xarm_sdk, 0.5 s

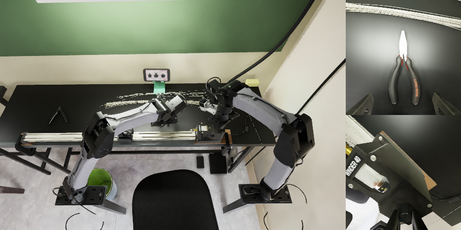R 269 -209 127, 0 -1 -100, 70 -71 0, 18. L 352 45 54, 45 9 -89, 16 -99 -2, 80. Camera -141 -15 909, 51 1 -86, -1 -100 -2
right.set_servo_cartesian([269.0, -209.0, 126.8, 179.7, 0.4, 44.4])
right.set_gripper_position(167)
left.set_servo_cartesian([351.7, 45.1, 53.9, -178.6, -27.3, 8.4])
left.set_gripper_position(744)

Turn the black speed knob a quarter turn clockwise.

right.set_servo_cartesian([267.3, -208.4, 125.8, 179.9, 0.8, 4.5])
right.set_gripper_position(124)
left.set_servo_cartesian([361.1, 42.6, 28.7, -179.1, -27.2, 11.3])
left.set_gripper_position(753)
